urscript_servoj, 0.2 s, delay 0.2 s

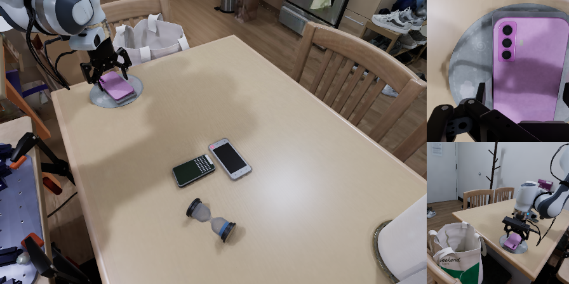R joints 23 27 13 -132 -15 157 127, 406 317 22, -1 0 -100, 97 23 -1, 87. Camera 372 -423 533, 31 55 -78, 87 -49 -1
servoj([0.4100, 0.4661, 0.2215, -2.3016, -0.2678, 2.7444, 2.2085])
rq_move(1)

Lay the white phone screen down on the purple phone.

servoj([0.4458, 0.3771, 0.1679, -2.2898, -0.3428, 2.5860, 2.2910])
rq_move(0)
